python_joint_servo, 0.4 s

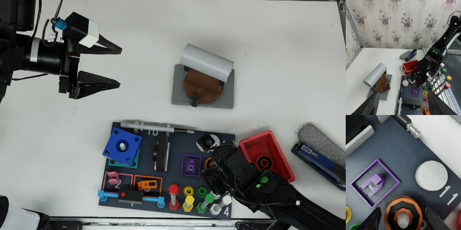R joints 44 64 22 -19 2 2, 183 -140 32, 40 32 -86, 65 -76 2, 59. L joints -12 93 111 -74 69 50, 279 81 410, 1 -95 -30, -100 -3 6, 64. Camera -23 -23 990, 34 0 -94, 1 -100 1
right.servo_j([0.770, 1.112, 0.382, -0.325, 0.041, 0.041])
right.gripper.move(0.059)
left.servo_j([-0.209, 1.631, 1.945, -1.291, 1.196, 0.866])
left.gripper.move(0.064)

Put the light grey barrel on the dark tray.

right.servo_j([0.774, 0.990, 0.483, -0.544, 0.038, 0.058])
right.gripper.move(0.060)
left.servo_j([-0.096, 1.639, 1.887, -1.563, 1.276, 1.247])
left.gripper.move(0.065)
